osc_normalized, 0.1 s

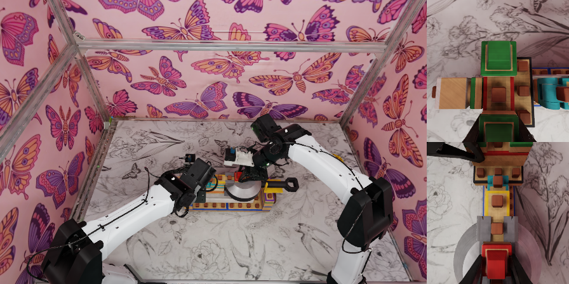R 321 -30 179, -1 51 -86, 100 0 -1, 30. L 288 137 140, 54 1 -84, -1 -100 -1, 31. Camera -116 71 879, 64 -1 -77, 0 -100 1

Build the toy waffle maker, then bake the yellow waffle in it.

[-0.001, -0.007, -0.006, -0.008, -0.002, -0.003, 0.59, 0.000, 0.000, 0.000, 0.000, 0.000, 0.000, 0.65]
